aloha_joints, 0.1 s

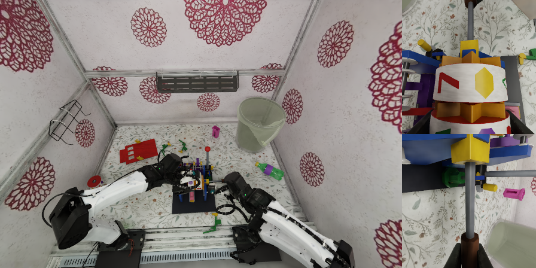R joints 41 43 31 -38 17 -60, 209 -189 149, 68 19 -70, 72 1 70, 17. L joints -48 85 56 -25 19 38, 209 -13 148, 13 -64 -75, -99 -1 -17, 72. Camera -116 -46 884, 65 -3 -76, -4 -100 0
[-0.834, 1.476, 0.983, -0.435, 0.340, 0.660, 0.76, 0.711, 0.747, 0.548, -0.662, 0.300, -1.044, 0.18]

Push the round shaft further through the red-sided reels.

[-0.834, 1.476, 0.983, -0.435, 0.340, 0.660, 0.73, 0.743, 0.755, 0.554, -0.622, 0.291, -1.025, 0.15]
